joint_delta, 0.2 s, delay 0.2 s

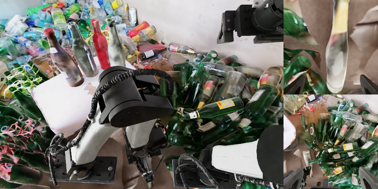R joints -12 77 99 -84 -7 -12, 276 -239 590, 49 1 -87, 3 -100 0, 94. L joints -67 125 24 21 -2 97, 95 -1 122, 11 -14 -98, -28 95 -16, 93. Camera -83 -1 832, 58 3 -81, 4 -100 -1

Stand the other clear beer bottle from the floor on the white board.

L501558501532481499501
